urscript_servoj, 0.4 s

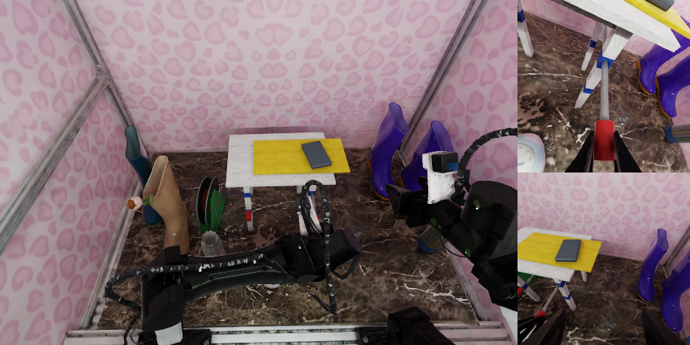R joints 15 44 79 -53 3 0, 229 -256 416, 92 19 -34, 21 -98 0, 73. L joints -74 101 84 -32 -48 -69, 241 -92 235, 83 -22 -51, 1 -91 41, 19. Camera -119 55 892, 64 1 -77, -1 -100 -2
servoj([0.2601, 0.7744, 1.3738, -0.9297, 0.0533, 0.0042]) # right
rq_move(55) # right
servoj([-1.2926, 1.7642, 1.4699, -0.5511, -0.8445, -1.1956]) # left
rq_move(203) # left

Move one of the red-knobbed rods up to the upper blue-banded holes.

rq_move(53) # right
servoj([-1.1985, 1.8029, 1.4903, -0.4526, -0.7845, -1.1008]) # left
rq_move(239) # left
